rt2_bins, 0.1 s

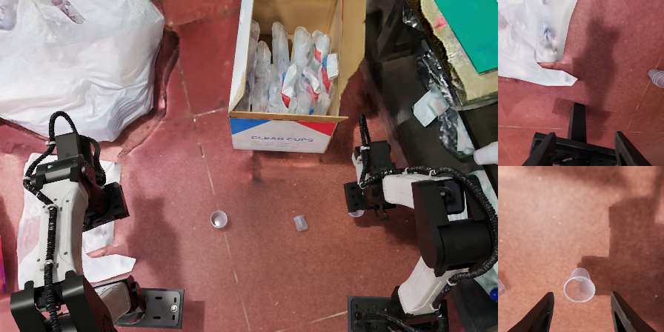R 276 -228 78, 13 4 -99, 17 -98 -2, 55. L 177 331 238, -7 -3 -100, 37 -93 1, 55. Camera -2 34 1211, 29 1 -96, 4 -100 0

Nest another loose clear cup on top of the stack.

0 127 128 126 128 130 128 109 125 139 124 129 127 140 108
